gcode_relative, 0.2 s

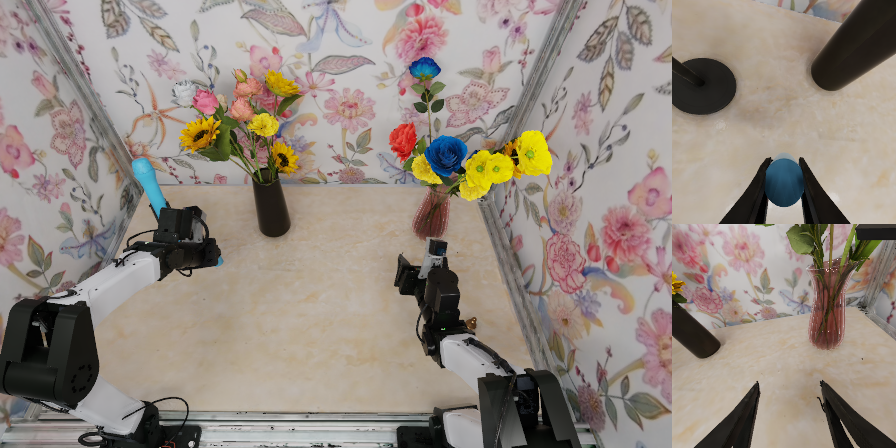R 364 -266 145, 96 9 -27, 4 -98 -20, 65. L 409 241 109, 60 -14 -79, 3 -98 19, 28. Camera -136 -82 870, 65 1 -76, 0 -100 0

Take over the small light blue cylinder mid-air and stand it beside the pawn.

T1 G91 G1 X-9.1 Y19.0 Z6.4 A7.9 B1.0 C1.0 S64.7
T2 G91 G1 X-4.6 Y-25.3 Z11.9 A-6.0 B4.9 C2.9 S0.0
